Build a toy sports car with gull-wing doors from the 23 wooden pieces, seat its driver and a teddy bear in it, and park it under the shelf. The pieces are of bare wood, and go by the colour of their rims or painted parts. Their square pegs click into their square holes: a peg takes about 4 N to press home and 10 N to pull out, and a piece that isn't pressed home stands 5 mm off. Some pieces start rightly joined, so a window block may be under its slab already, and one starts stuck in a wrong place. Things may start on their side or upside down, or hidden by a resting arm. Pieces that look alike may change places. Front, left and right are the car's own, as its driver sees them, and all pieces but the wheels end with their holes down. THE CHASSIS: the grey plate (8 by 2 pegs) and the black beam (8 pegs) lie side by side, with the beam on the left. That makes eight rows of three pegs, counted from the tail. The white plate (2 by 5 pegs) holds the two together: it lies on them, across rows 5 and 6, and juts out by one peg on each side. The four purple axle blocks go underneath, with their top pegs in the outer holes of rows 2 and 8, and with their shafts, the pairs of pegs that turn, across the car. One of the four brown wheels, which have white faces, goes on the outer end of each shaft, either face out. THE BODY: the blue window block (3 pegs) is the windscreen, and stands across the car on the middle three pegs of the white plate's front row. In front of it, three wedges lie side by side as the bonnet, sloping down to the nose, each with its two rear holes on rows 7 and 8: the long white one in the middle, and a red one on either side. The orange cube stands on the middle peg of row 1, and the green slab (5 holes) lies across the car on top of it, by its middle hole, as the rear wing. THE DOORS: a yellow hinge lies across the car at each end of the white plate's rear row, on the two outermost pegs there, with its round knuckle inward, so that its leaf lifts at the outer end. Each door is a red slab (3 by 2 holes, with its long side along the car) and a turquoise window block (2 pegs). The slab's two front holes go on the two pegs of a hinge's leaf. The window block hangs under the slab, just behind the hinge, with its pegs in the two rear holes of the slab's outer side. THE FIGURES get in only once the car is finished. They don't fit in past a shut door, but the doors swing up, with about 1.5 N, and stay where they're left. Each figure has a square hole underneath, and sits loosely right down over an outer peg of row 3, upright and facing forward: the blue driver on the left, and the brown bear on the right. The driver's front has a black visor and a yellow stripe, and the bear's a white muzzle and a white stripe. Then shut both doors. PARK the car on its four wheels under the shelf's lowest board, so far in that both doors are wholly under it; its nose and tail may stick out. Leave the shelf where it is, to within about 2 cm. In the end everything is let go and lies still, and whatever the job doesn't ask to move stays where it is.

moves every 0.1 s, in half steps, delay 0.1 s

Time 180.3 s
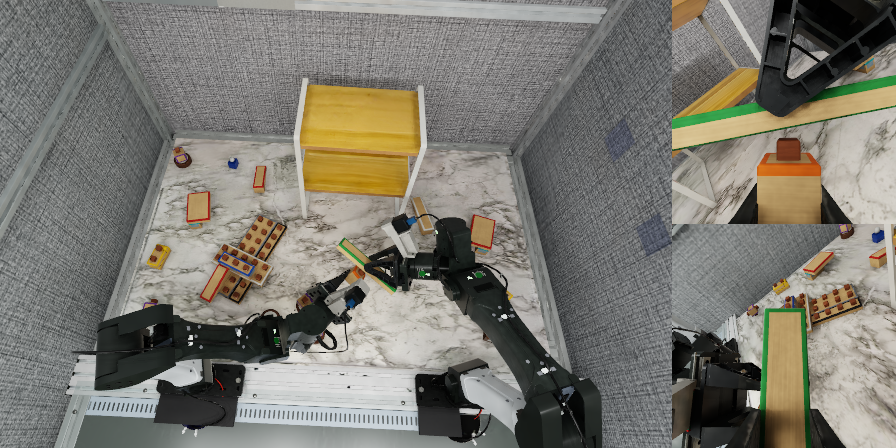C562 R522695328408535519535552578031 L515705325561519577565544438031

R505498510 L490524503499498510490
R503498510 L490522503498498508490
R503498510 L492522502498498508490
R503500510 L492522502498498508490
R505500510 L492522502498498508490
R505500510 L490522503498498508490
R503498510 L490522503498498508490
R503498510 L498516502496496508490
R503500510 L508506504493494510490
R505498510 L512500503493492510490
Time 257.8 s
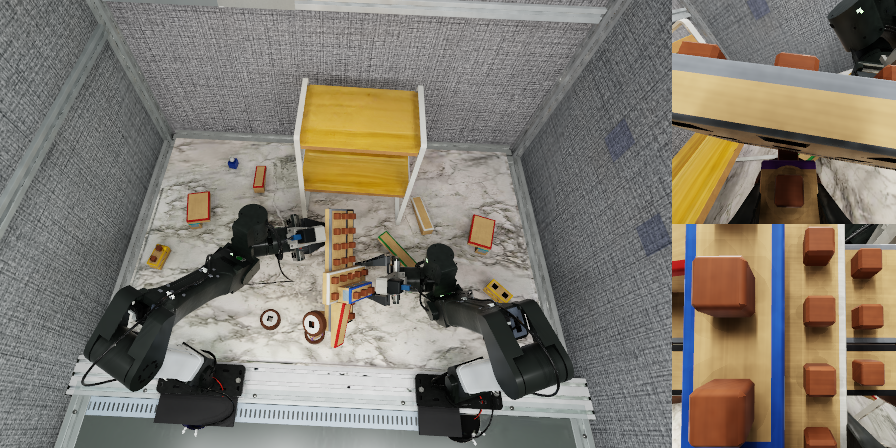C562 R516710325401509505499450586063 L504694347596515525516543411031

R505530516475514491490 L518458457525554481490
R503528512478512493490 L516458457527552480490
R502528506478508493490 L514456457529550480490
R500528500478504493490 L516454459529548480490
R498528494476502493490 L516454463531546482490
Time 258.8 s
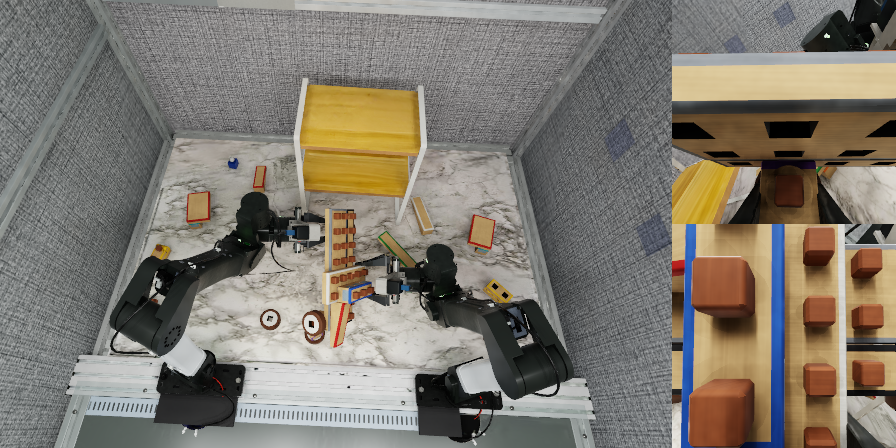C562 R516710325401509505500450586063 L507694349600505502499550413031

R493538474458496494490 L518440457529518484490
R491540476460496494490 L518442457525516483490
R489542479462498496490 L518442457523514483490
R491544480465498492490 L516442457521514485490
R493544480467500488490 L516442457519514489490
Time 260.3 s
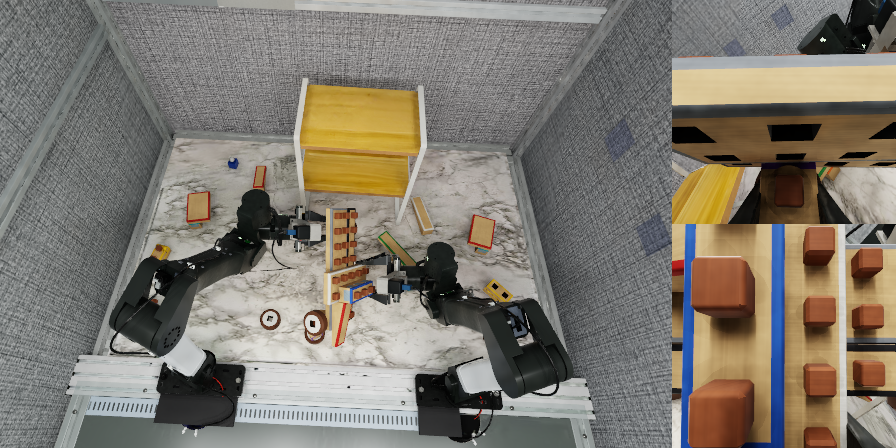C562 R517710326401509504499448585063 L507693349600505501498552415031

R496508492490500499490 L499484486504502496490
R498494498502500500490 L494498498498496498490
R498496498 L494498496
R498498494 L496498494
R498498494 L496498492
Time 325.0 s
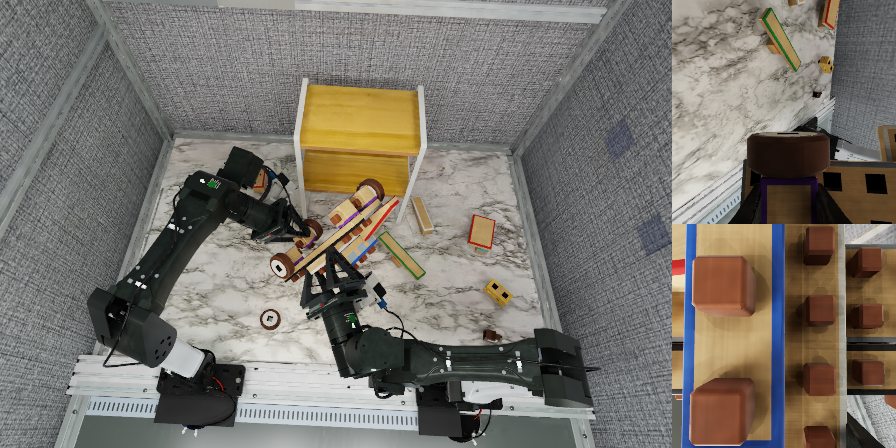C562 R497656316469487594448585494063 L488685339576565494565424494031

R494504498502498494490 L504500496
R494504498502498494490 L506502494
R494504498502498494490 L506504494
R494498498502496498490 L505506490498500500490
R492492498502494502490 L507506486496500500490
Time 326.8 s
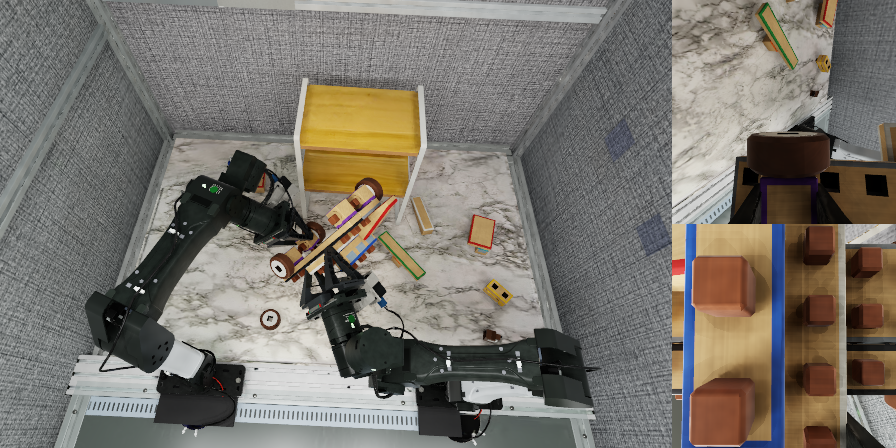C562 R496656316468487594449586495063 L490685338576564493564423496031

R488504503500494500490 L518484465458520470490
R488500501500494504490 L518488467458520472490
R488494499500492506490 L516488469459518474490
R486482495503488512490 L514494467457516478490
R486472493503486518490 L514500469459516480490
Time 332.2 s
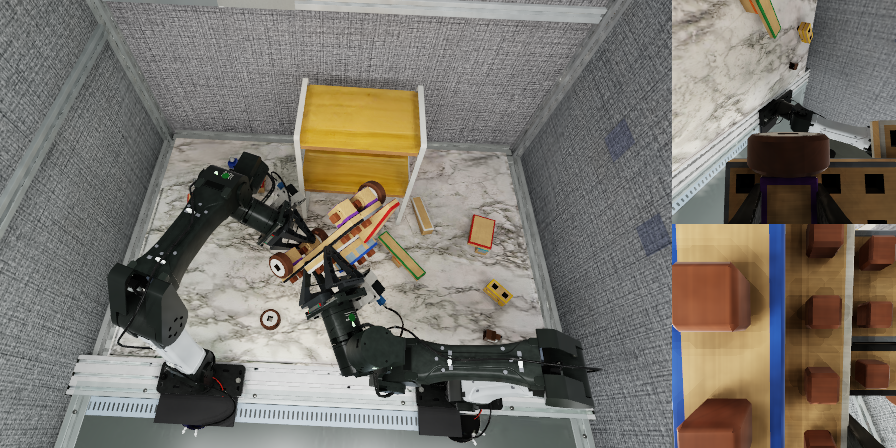C562 R496656316466486593448585494063 L491687336583550473553416507031

R502508502500504494490 L500498504502500500514
R498496498 L498504500
R494490494502494506490 L498506496
R492486494503492510490 L498506494494500502500
R492484494503492512490 L498506494494500502500
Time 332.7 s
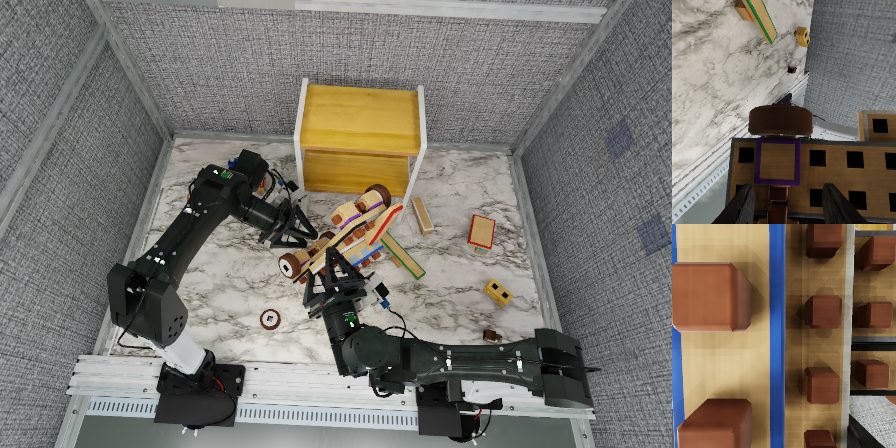C562 R498659317471490595454589495063 L492686337583550475552415504045

R492482492505490512490 L496506494494500502500
R492480492505490514490 L485500491492500502500
R490480493505490514490 L475494489492500502500
R498474498505490512490 L446476495498500502500
R504470502507490510490 L422462496504502502500
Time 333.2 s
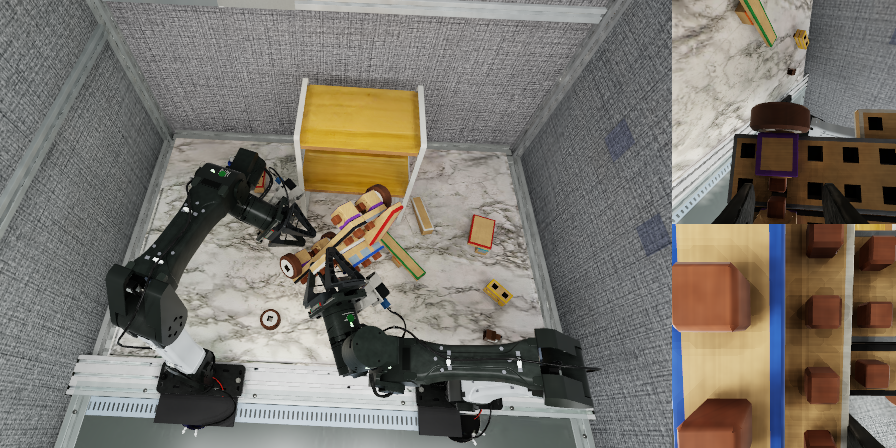C562 R498659317472491595455589495063 L490685338584550477552414503045

R527458515508490502490 L389482516525502513500
R549442525512490495490 L369512529541506526500
R584430533513488487490 L401584491521514553500
R600430533515488479490 L441636451494520576500
R590452529514484459490 L479668405471520590500
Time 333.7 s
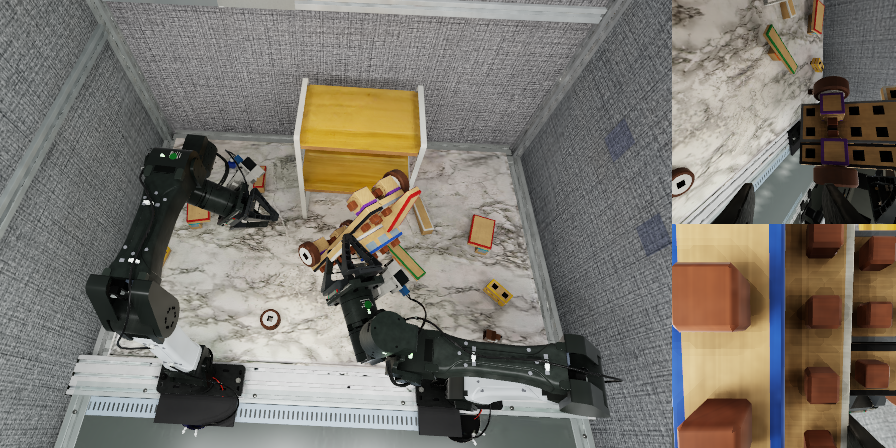C562 R508654323473491596462593498063 L471683345578562491561422488045

R572476526511480443490 L488668385463514594500
R531506524506476426490 L473654381471502598500
R503516524502472420490 L462644386482494601500
R485516523498466422490 L446634399493490599500
R481512523496466426490 L437624413503488596500
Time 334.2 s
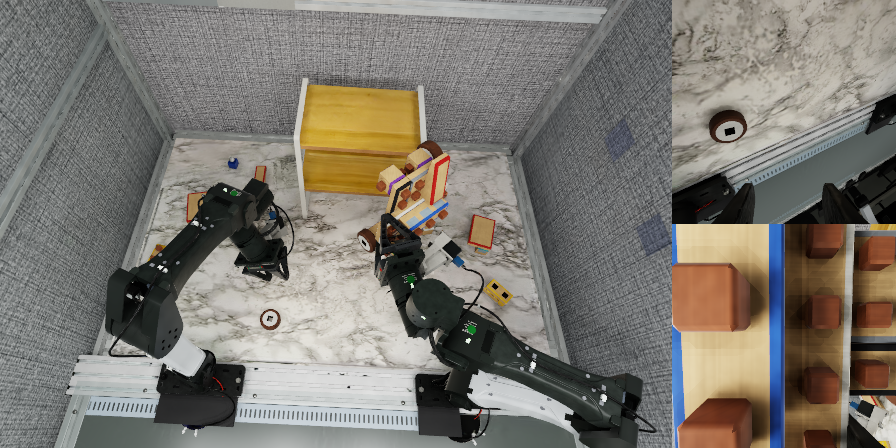C562 R525656331471505596506600497063 L472713323534589469592462489045

R481514527494464430490 L439604443510486574500
R484516529492466430490 L446586465511486553500
R486520531488462435490 L457558484510488534500
R486520531487460439490 L465540492507492522500
R490524531481456445490 L471522492505496516500
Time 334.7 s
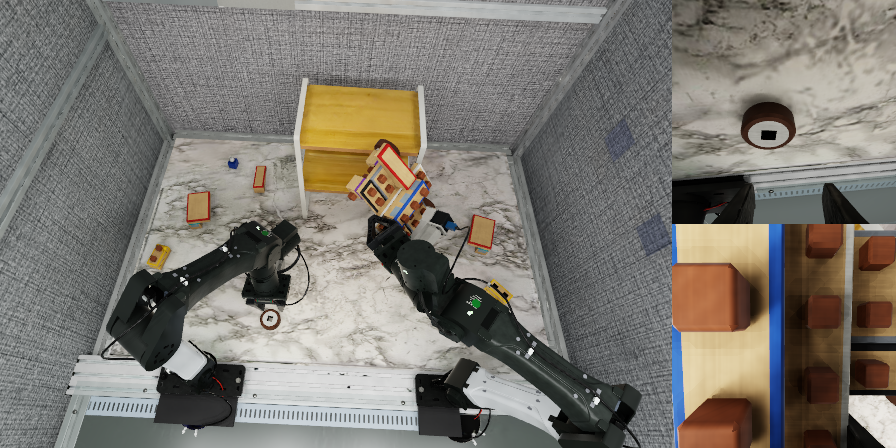C562 R526671338467540585559579486063 L468730313505596472600493493045

R494526530477454449490 L473514487501500514500
R497532518468446458490 L473508483499502514500
R500538508460442466490 L471506480497502516500
R502532496457442480490 L471506478495502516500
R501526488456442492490 L469504476495502516500
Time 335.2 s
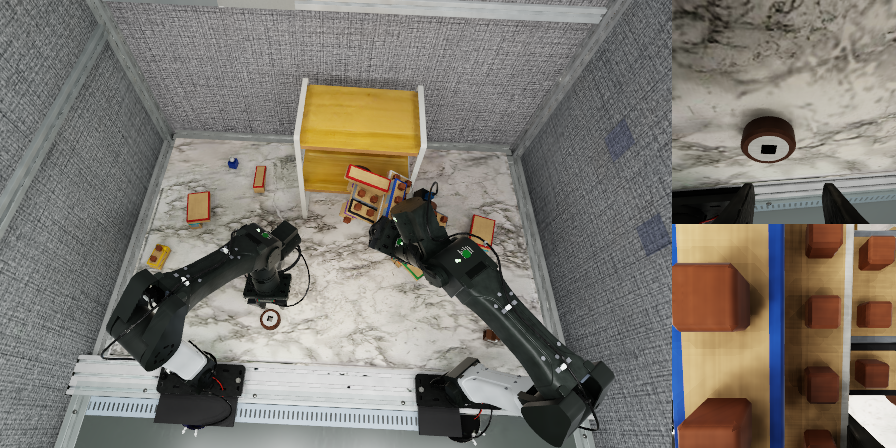C562 R532688341471578555589544484063 L468732315505597476600493495045

R497506486464450506490 L469504478495502514500
R491492490473458514490 L469504478495502514500
R484476497489470519490 L469504476495502514500
R478468505499478520490 L471504476495502514500
R475466513507486520490 L469504476495502514500
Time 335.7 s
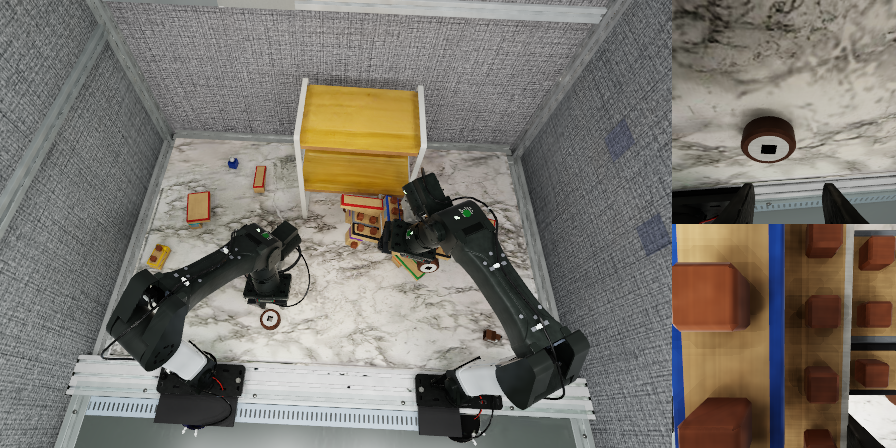C562 R537696336468592521594534493063 L468732315505597476600494495045

R473464522511492519490 L469506476495502516500
R473464528515498517490 L469506476495502516500
R474466530515500517490 L469506476493502514500
R476464529515500517490 L469506476493502514500
R476464531515500517490 L469506476493502514500
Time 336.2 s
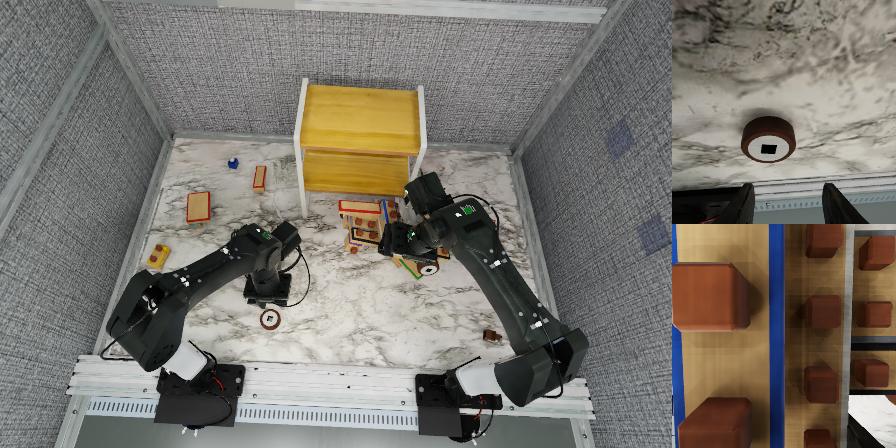C562 R537696335466593517594535497063 L468732315505597476600494495045

R476464531515500517490 L471506476493502514500
R474466532515502519490 L471506476493502514500
R476466531515502519490 L469506476493502514500
R476466531515502519490 L469506476493502514500
R476468531515502517490 L469506476493502514500
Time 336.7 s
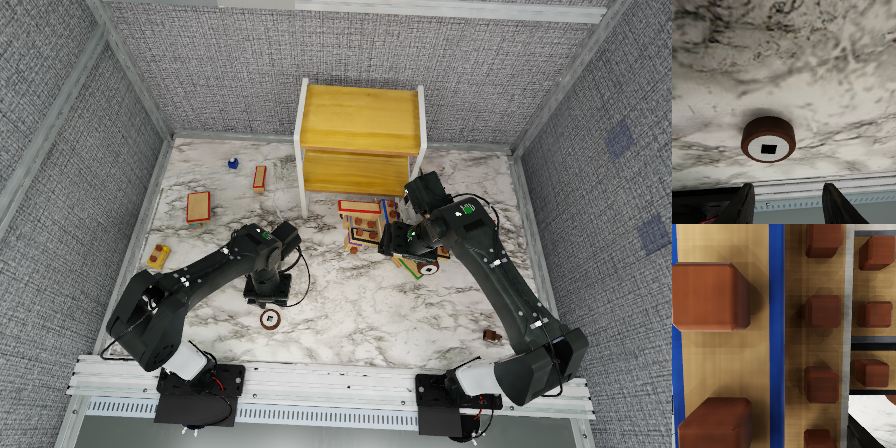C562 R537695335466593516594535497063 L468732315505597476600494495045

R476468531517502517490 L471506476493502514500
R476468529517502517490 L471506476493502514500
R476468529515502517490 L473504479495502514500
R476468531515502517490 L473502479495502514500
R476468531517502517490 L473502479495502512500
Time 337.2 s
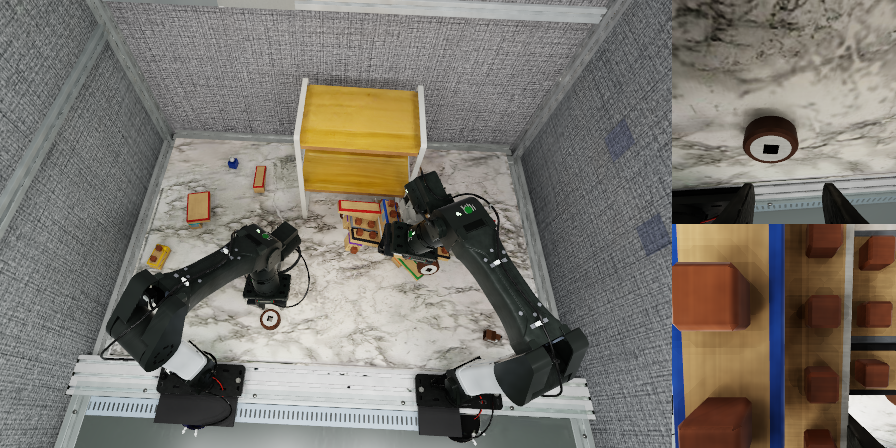C562 R537695335466593516594535497063 L468732314504597476600495495045

R476468529517502517490 L475502477495502512500
R476468531515502517490 L475502477493502512500
R476468531515502517490 L475502479495502512500
R476468531517502517490 L475502479495502512500
R476468529517502517490 L475502479495502512500
R476468531515502517490 L475502479495502512500
R476468531515502517490 L475502479493502512500
R476466531517502517490 L479500481495502510500
R476468531517502517490 L485500487496502506500
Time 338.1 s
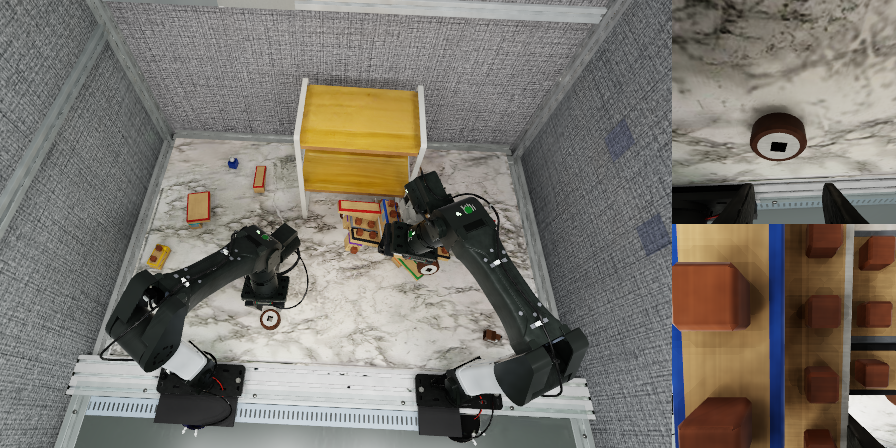C562 R537695335466593516594535497063 L466733313501597475600497494045

R476468531517502517490 L489500491496502506500
R476468529515502517490 L491500490
R476468531517502517490 L492500492
R476468531517502517490 L494500492
R476468531517502517490 L494500494
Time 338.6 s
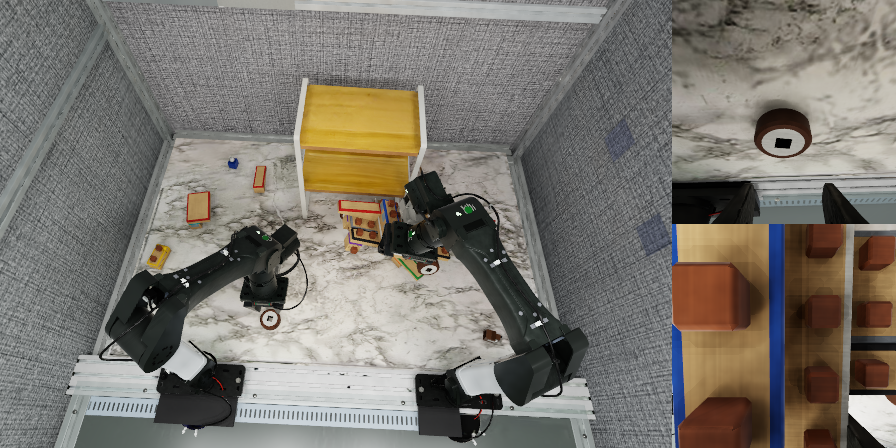C562 R537695335466593516594535497063 L465732312500597474600499494045

R476468531515502517490 L494500494
R476468529515502517490 L494500494
R476468529515502517490 L494500494
R478468531517502517490 L494500494
R478468531517502517490 L494500494
R478468531517502515490 L496500496
R478470529515502515490
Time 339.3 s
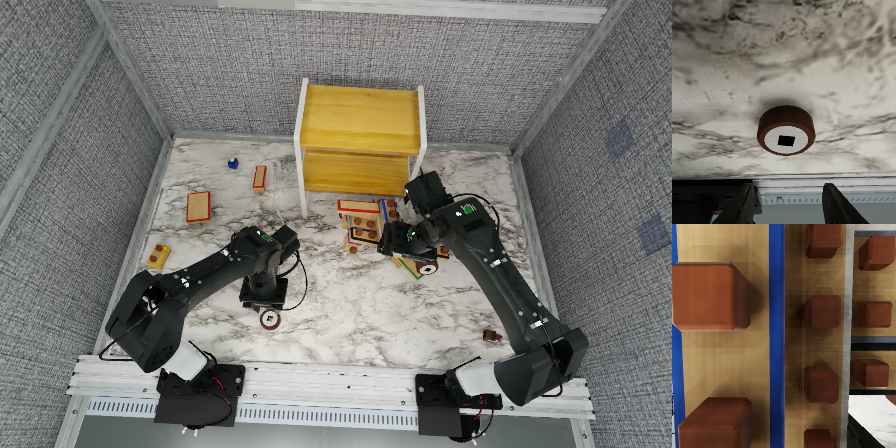C562 R536695335465592516593536497063 L464732312499596474600500494045

R480470529515502515490
R480470529515502515490
R480470529515502515490
R480470529515502515490
R480470529515502515490
R481470527515502513490
R485476523513502511490
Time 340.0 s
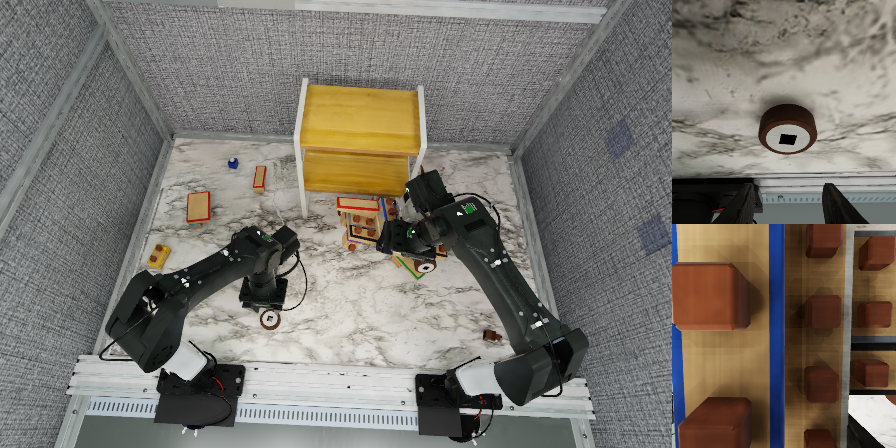C562 R535694336463591518592538498063 L464732312498596473600500494045

R489484517508502508490
R495490510506502506490
R496492508504502504490
R496492508506502504490
R496492506506500504490
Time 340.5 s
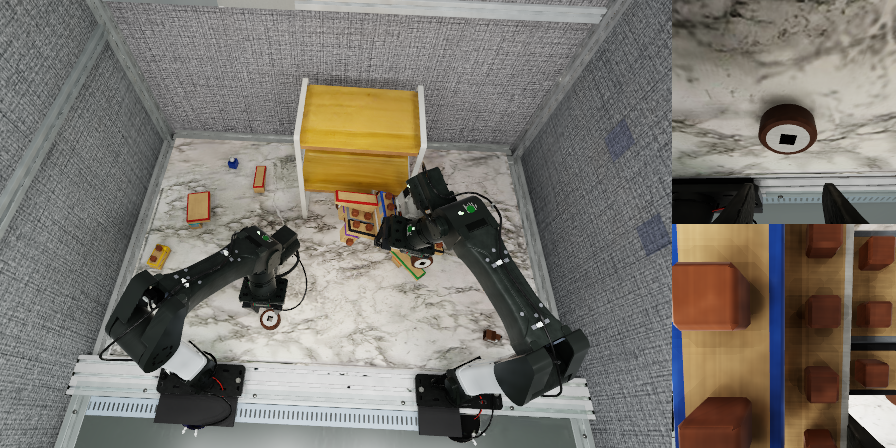C562 R534692338461590521591541498063 L464732312498596473600500494045

R496492506506500504490
R496492506
R496492506
R496492506 L500504500500500500529
R496492506 L500508500500500500529
R496492506 L500514500500500500515
R496492506 L500520498
R496494506 L502534498
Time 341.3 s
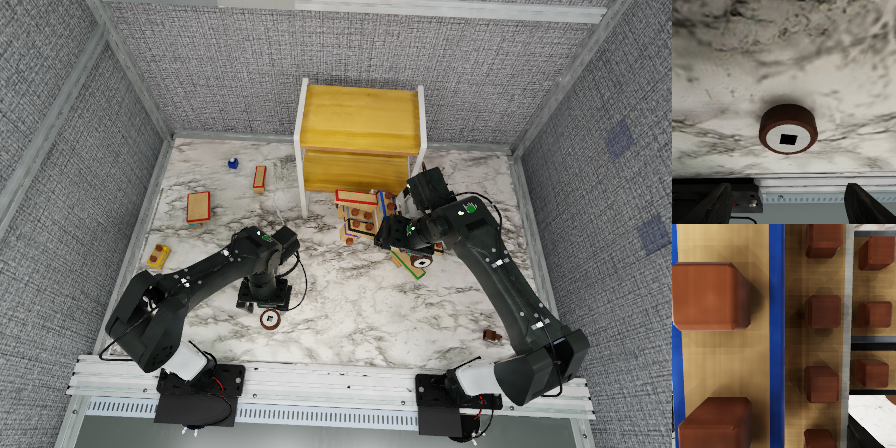C562 R534692338460589521591541498063 L464733311498596473600500494073

R498494504 L504544498
R500496500 L504552500
L506554502
L508550504504498496500
L510546505506498496500
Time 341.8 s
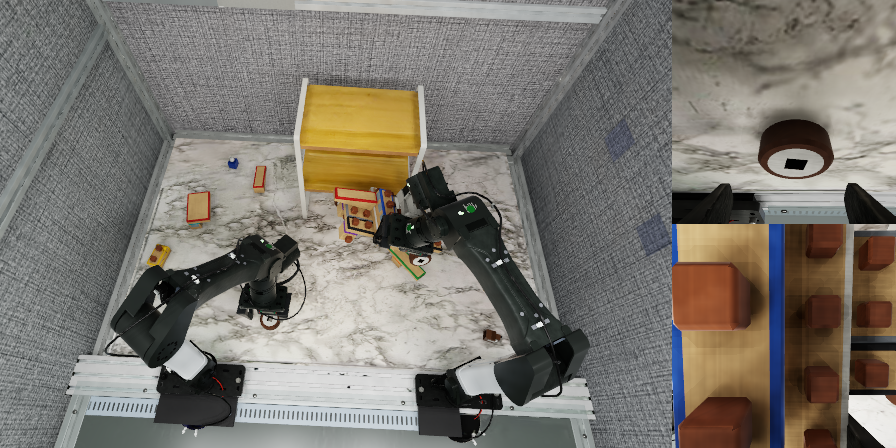C562 R533692339459589522591542499063 L463740309496596471600502493073

L510534507506498496500
L510526507506498496500
L508518508504498496500
L506514506
R500504498 L504510504
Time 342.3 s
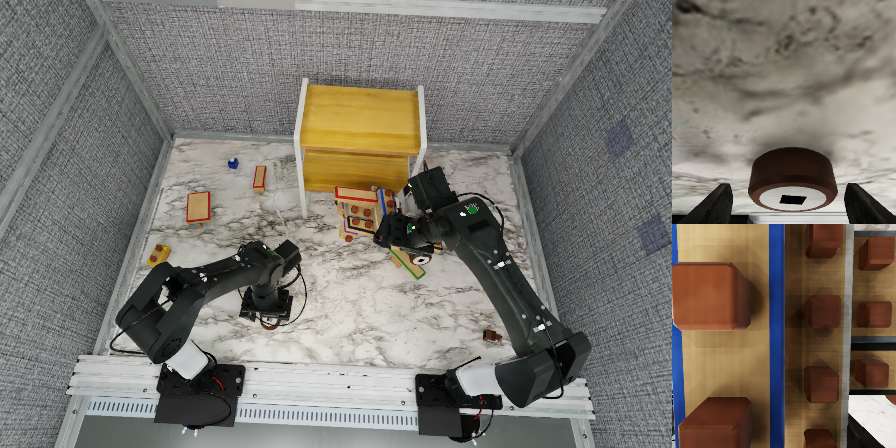C562 R533691339459588523591542499063 L464745309497596473600501493073

R500506500 L504508502
R500506500 L502508502
R500506500 L502506500
R500506500 L502506500
R500506500 L502506500
R500506500 L502506500
R500506500 L502506500
R500506500 L502506500
L502504500
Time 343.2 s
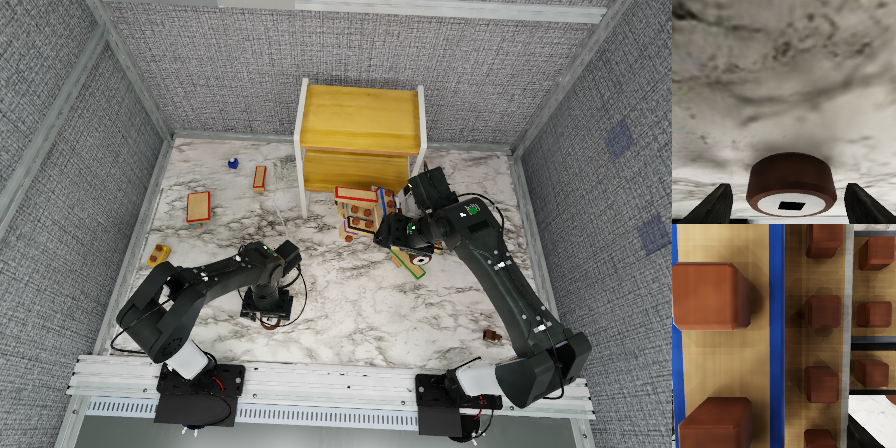C562 R533691339459588523591542499063 L464746310497596473600501493073

L502502502
hold
hold
L502502500500498498460
L502502500500498498460
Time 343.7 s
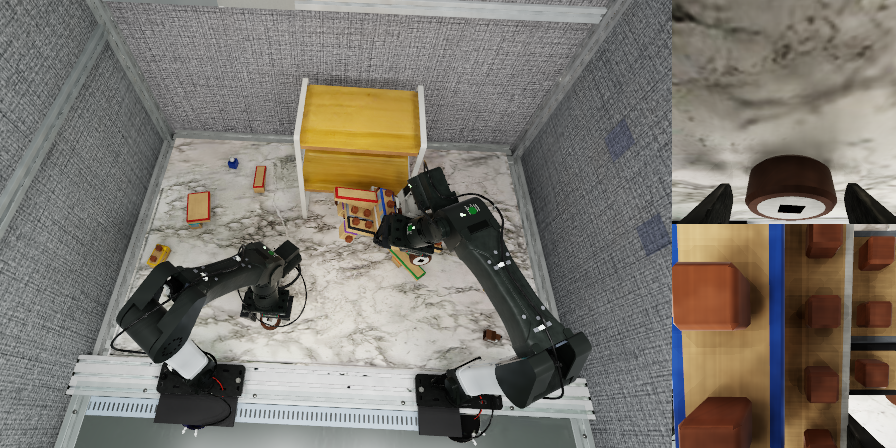C562 R533691339459588523591542499063 L464746310498596473600501493064

L502502500500498498460
L500500500500498500460
L500500500500500500460
L500500500500500500460
hold
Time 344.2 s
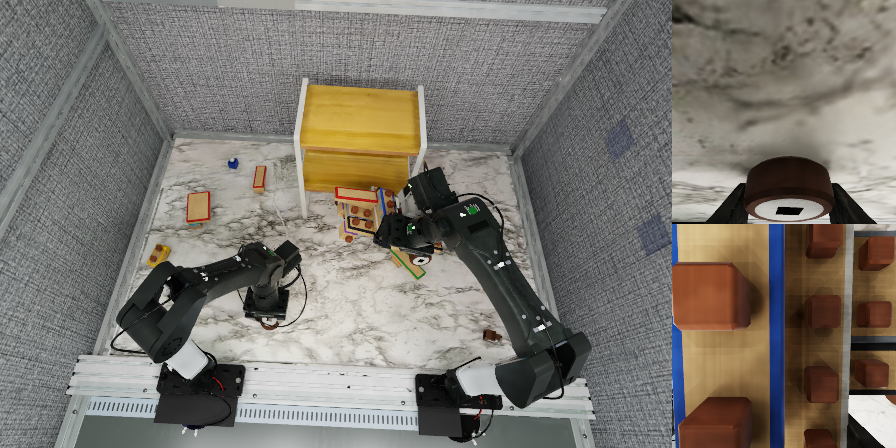C562 R533691339459588523591542499063 L464746310498596473600501493051

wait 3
L500488500
L500476500
L507452512508500500490
L515428523518500499490
L554436565554500493490
L582458598583496487490
L612464614601486476490
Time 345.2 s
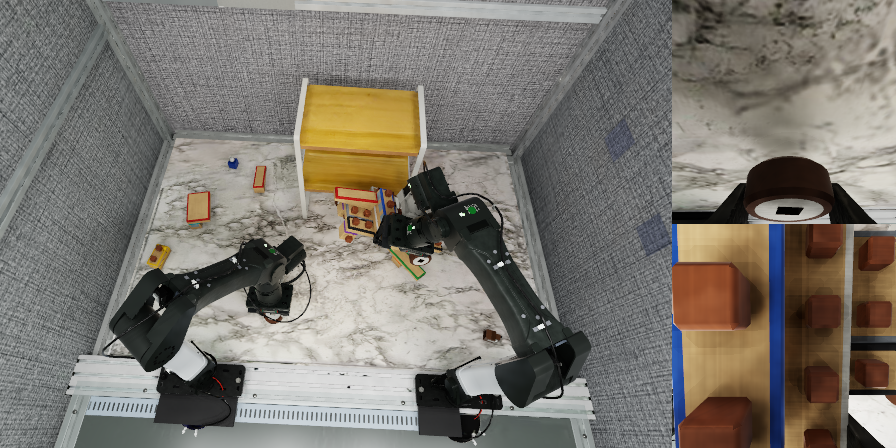C562 R533692339459588523591542499063 L468740313499599485600500492051

L631458629610476464490
L643428620609466446490
L650400612606460430490
L649366588597456412490
L644340572591452401490
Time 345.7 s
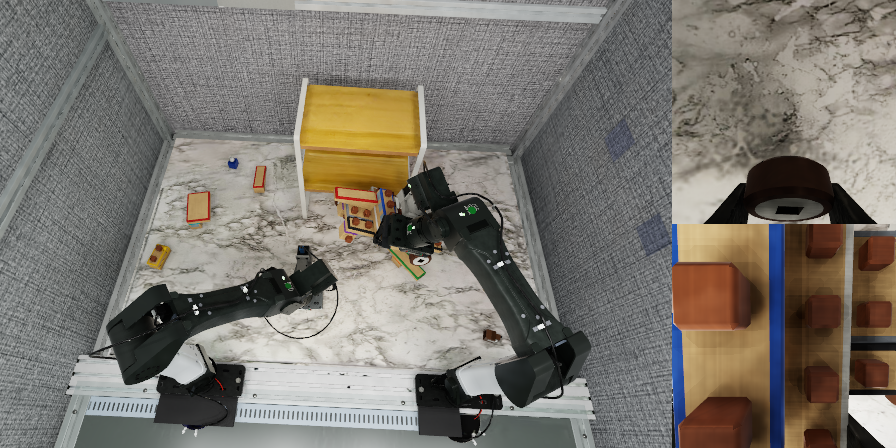C562 R533692339459588523591542499063 L491736327517590541599484495051

L625320545578450390490
L608308526567450380490
L576302504553450373490
L556298491541452368490
L527308486529456368490
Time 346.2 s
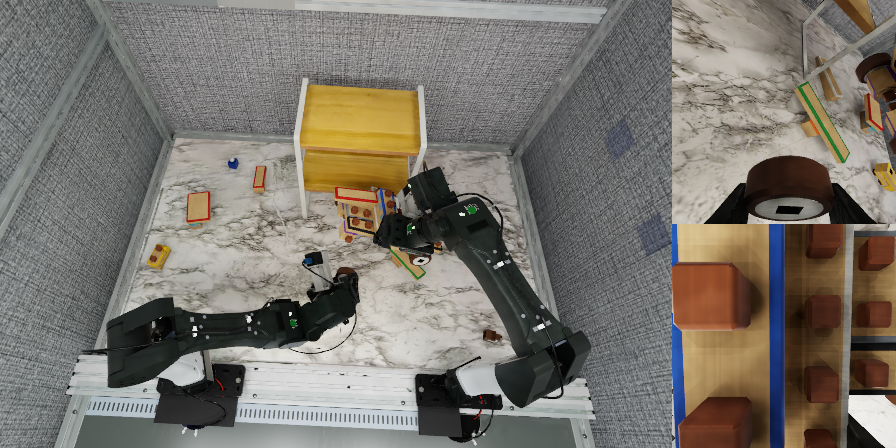C562 R533692339459588523591542499063 L514714328544548576575434498051

L505322486519460373490
L489368519513468403490
L483404549508478433490
L483432555506484458490
L487454547504490472490
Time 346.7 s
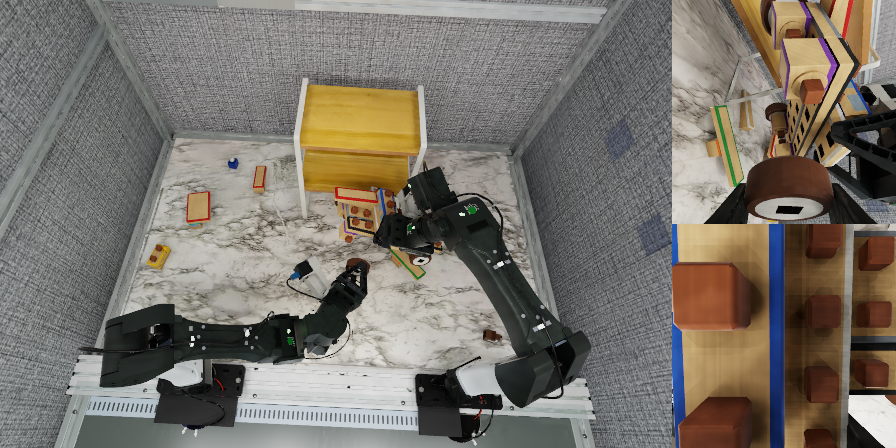C562 R533692339459588523591542499063 L517695328546515587531405500051

L499466520505498480490
L505472510503502484490
L502476506503500488490
L500478506503500490490
L500478506503500490490
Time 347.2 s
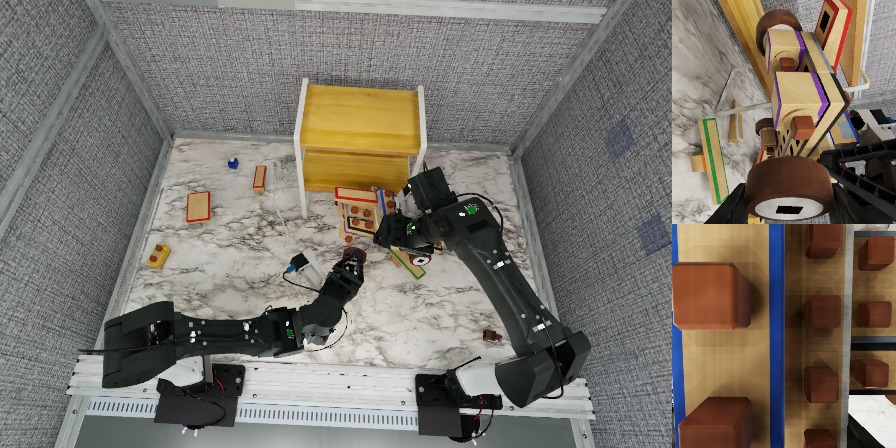C562 R533692339459588523591542499063 L516693331545512588526403500051

L500478506503500490490
L500478506503500490490
L500478506503500490490
L500478506503500490490
L500480504504500492490
L500484502502500494490
L500490502
L500492502
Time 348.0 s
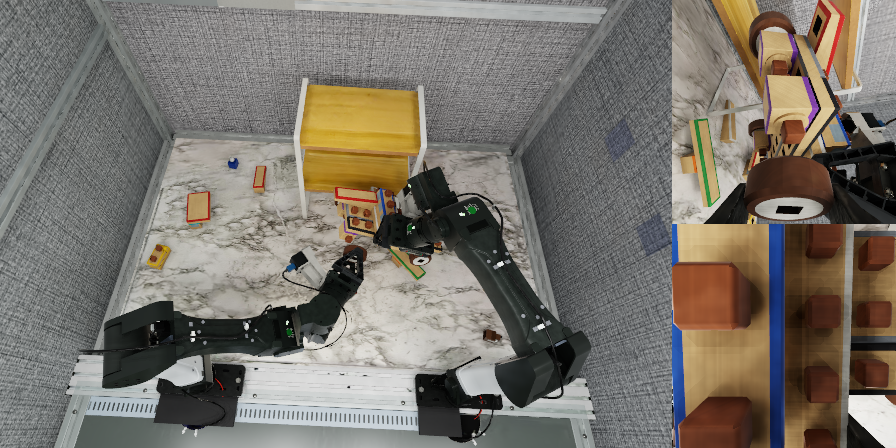C562 R533692339459588523591542499063 L517691332545510589522403499051

L498492502
L500492500
L500492500
L500492500
L500492500
L500492500
L500492500
L500492500
L500492500
L500492500
L500492500
L500492500
L484490505502500500490
L470490510
L467492512502500502490
L470504510502500506490
L486512503500502508490
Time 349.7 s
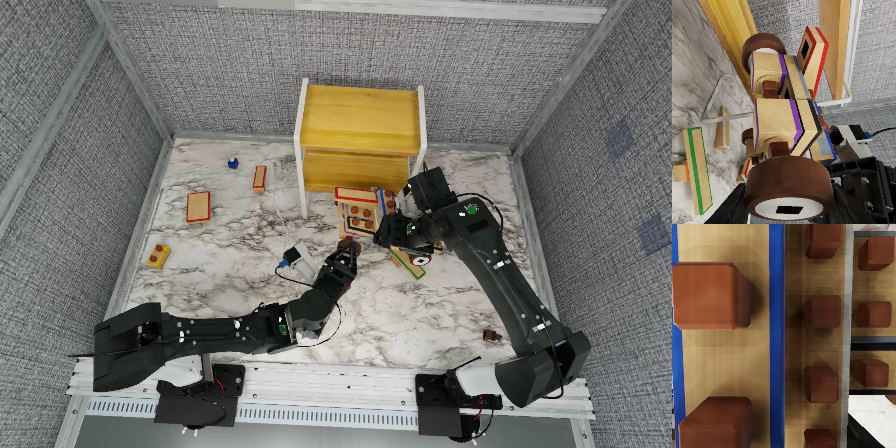C562 R533692339459588523591542499063 L513688334545507589519402498051

L494518498501502510490
L496516498500502508490
L496516498500502508490
L494516498500500506490
L494514498
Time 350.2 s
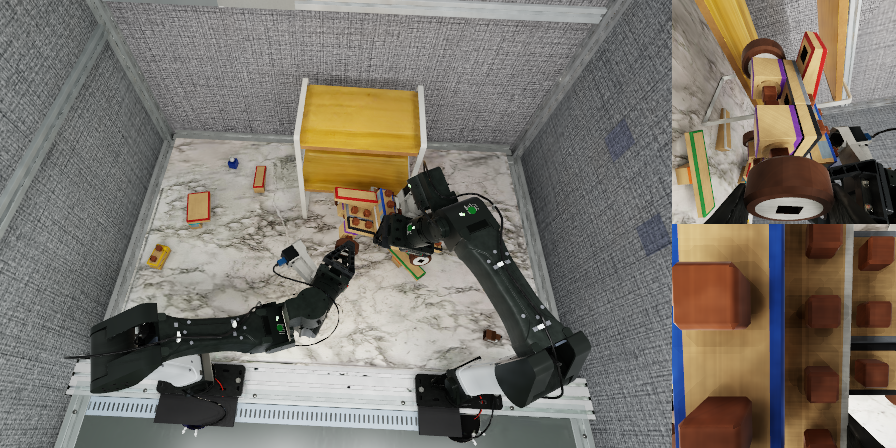C562 R533692339459588523591542499063 L512688334545507589521402498051

L494514498
L496512498
L496512498
L496512498
L496512498
L496512498
L496512498
L498508498
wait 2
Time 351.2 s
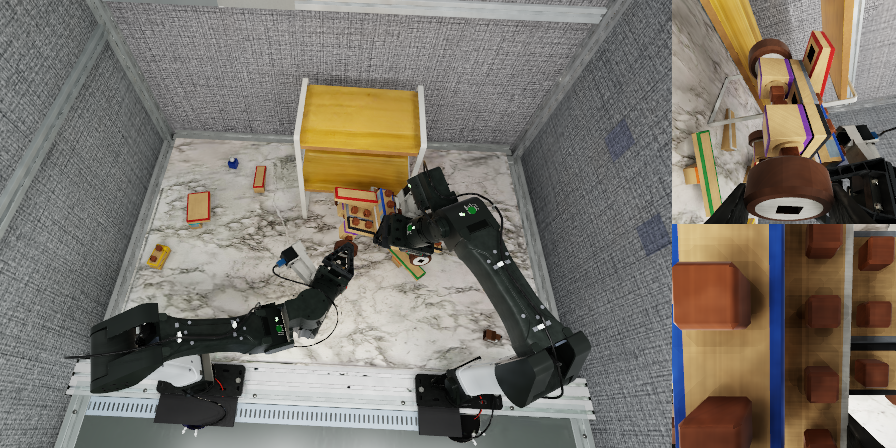C562 R533692339459588523591542499063 L512690334545508589523403498051

hold
L500500504
L503502510
L503502512
L503502514
R499500490496498500490 L501504514498498502490
R497502482494496500490 L499506516
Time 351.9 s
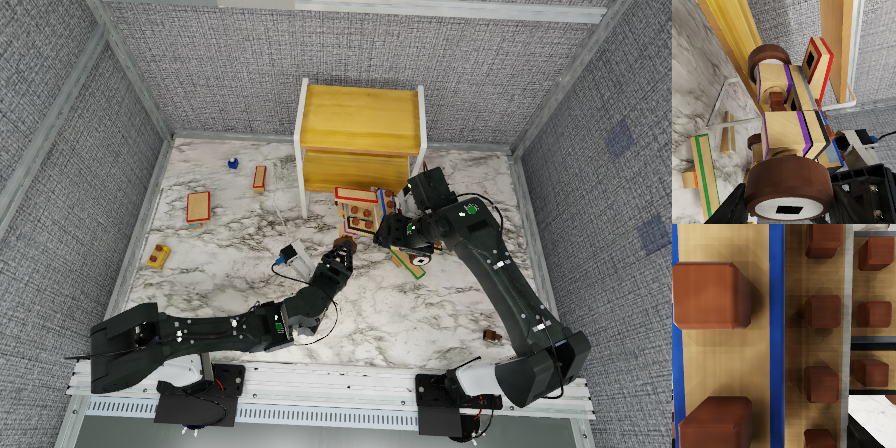C562 R533692339459588523591542499063 L511689336544508589522403498051

R496504470490492501490 L495508518498494504490
R496504458486490501490 L491510519498492506490
R491504454484488503490 L501502514498494502490
R487506453482486505490 L507498512500496500490
R483506451482484505490 L515492509500500498490
R479506449482484507490 L521486509500502496490
R479506449480482507490 L522484507
R477506447480482507490 L522482505502504494490
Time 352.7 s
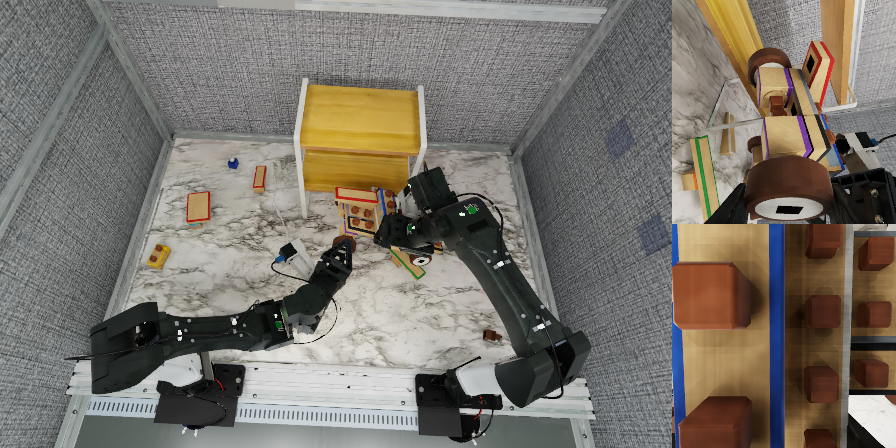C562 R534692339459588523591542498063 L511689336544508589522403498051

R477506447480482507490 L520482505502504494490
R477506447480482507490 L516482505
R479506447480482507490 L514484507498492496490
R479506445480482507490 L517484509494482496490
R479506445480482507490 L515486511490474497490
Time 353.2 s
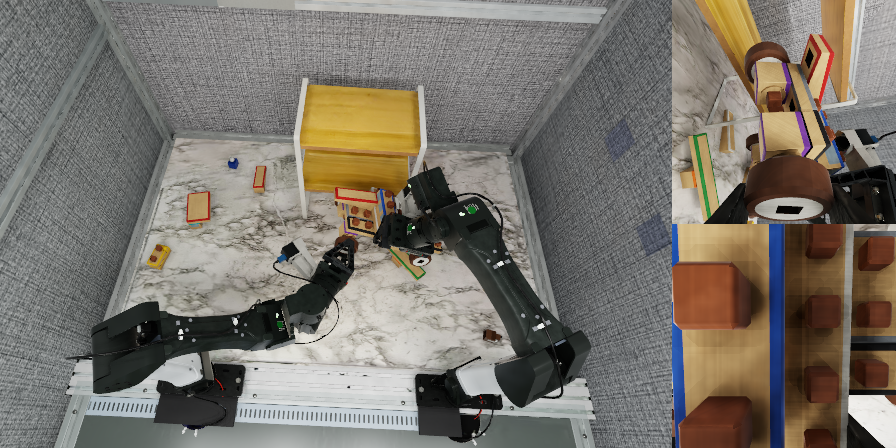C562 R533692339459588523591542499063 L512689336545509589523403498051

R481506443480482505490 L509486516488468497490
R483506445480482505490 L503488514488468497490
R485506443480482505490 L501490514488468497490
R487506439480482503490 L495494516488466499490
R490506434478480503490 L489498521490464499490
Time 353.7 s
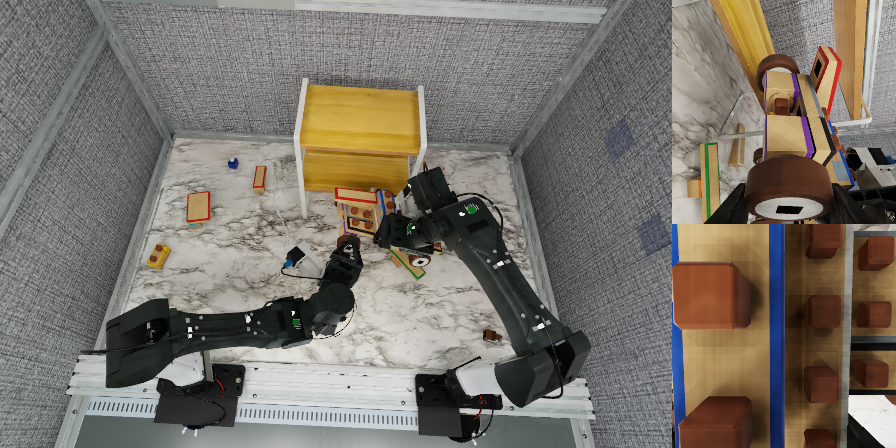C562 R533692338458588522590543498063 L513689337529517594526404509051

R492506424474480501490 L481502525494470500490
R493506414472478502490 L472504530500478502490
R491506404468474504490 L470504532502482502490
R488506398468472504490 L466504538502480504490
R488504400466472504490 L466504536504482504490
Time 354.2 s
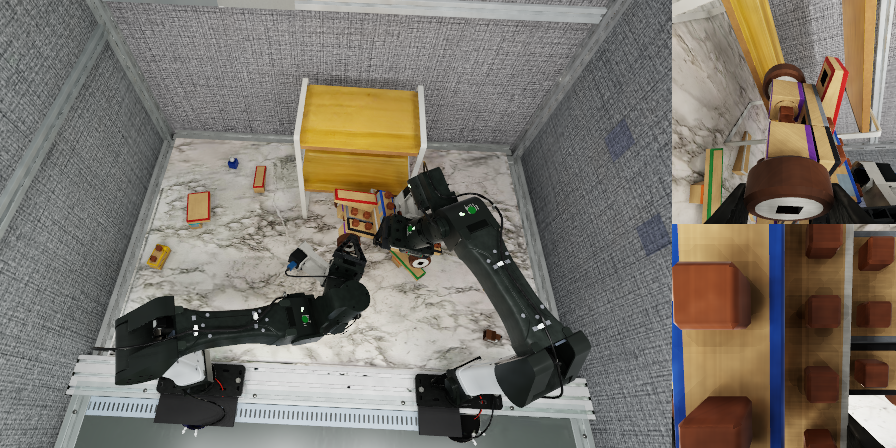C562 R533692338458588521590543498063 L513690338522520596526404514051

R488504400466470504490 L468504536506482504490
R490504398464472504490 L468504534506480504490
R490504396462476502490 L470504534506478504490
R490504396464476502490 L470504534502476504490
R490506394468478502490 L470502534500476504490
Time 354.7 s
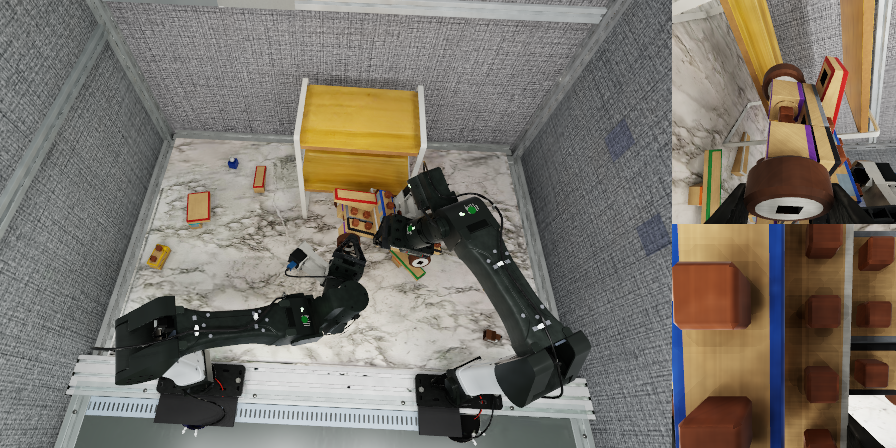C562 R533692338458588522590543499063 L513690338522519596525404513051

R488506396470476504490 L470502534498478504490
R488506398472474504490 L468502534498480504490
R490504400470472506490 L468502536500482502490
R491502402468470506490 L470498536502484502490
R490500400466470506490 L470498536504484502490
